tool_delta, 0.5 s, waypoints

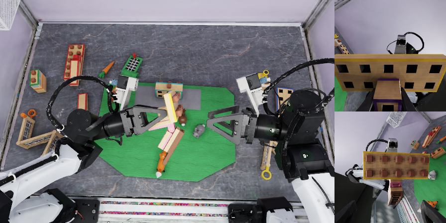R 93 552 205, -98 9 20, 18 84 52, 91. L -23 581 232, 97 -17 16, -8 -87 -48, 31. Camera 863, -2 93 38, 100 2 0

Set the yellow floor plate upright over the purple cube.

R503502531498501501501 L495514503488498501469
